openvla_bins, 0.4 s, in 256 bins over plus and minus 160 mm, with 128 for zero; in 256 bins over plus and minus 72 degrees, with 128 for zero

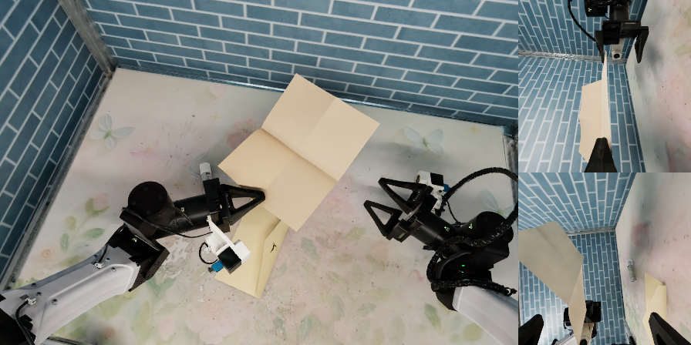R 234 45 654, -77 -55 32, -1 51 86, 93. L -2 45 594, 96 -22 15, -2 50 87, 1. Camera 763, 0 -42 -91

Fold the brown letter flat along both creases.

88 106 140 127 131 135 255 128 128 128 128 128 128 0
